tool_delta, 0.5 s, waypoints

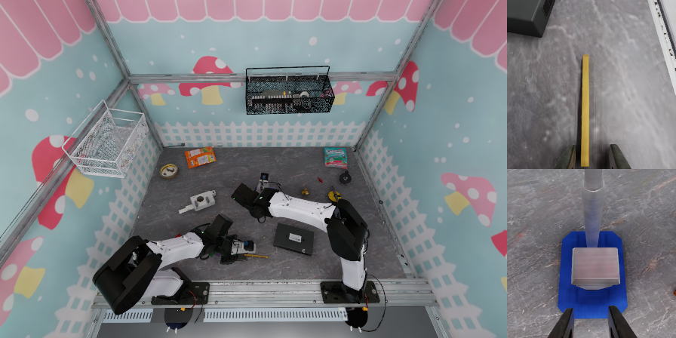R 39 762 456, 13 73 67, 98 0 -18, 30. L -35 859 251, 68 73 -8, -9 -2 -100, 28. Camera 876, 0 78 63, 100 0 0

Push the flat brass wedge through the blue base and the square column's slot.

R500500500500500500501 L496495501503498500501
